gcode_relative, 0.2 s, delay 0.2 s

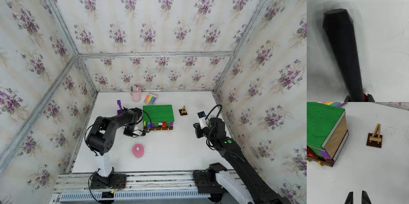R 274 -231 176, 75 28 -60, 34 -94 0, 14. L 303 219 21, 3 27 -96, -98 20 2, 20. Camera -118 48 884, 64 -2 -77, -2 -100 0

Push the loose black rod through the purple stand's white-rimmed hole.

T1 G91 G1 X0.0 Y0.0 Z0.0 A0.0 B0.0 C0.0 S0.0
T2 G91 G1 X-16.4 Y4.6 Z23.0 A-0.3 B-1.3 C1.4 S0.0
